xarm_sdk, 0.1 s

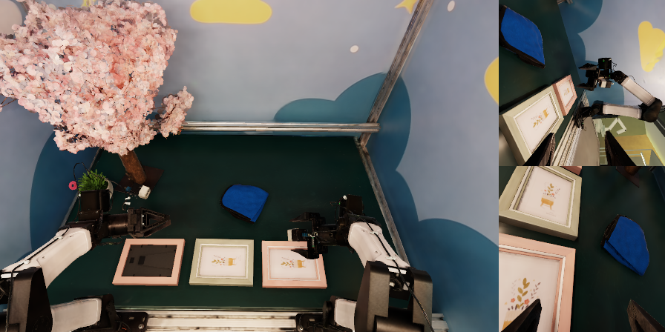R 233 -214 97, 26 75 -61, 91 2 41, 84. L 238 165 175, 20 -97 -15, -26 -20 94, 49. Camera -130 -75 868, 64 0 -77, 1 -100 0
right.set_servo_cartesian([233.2, -214.4, 96.7, 146.0, -42.7, 115.7])
right.set_gripper_position(764)
left.set_servo_cartesian([237.7, 165.5, 174.7, 99.0, -17.1, 9.2])
left.set_gripper_position(450)

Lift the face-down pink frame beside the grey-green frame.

right.set_servo_cartesian([237.0, -199.4, 114.9, 125.6, -37.6, 131.0])
right.set_gripper_position(767)
left.set_servo_cartesian([227.0, 187.9, 149.6, 109.9, -30.2, -2.3])
left.set_gripper_position(440)
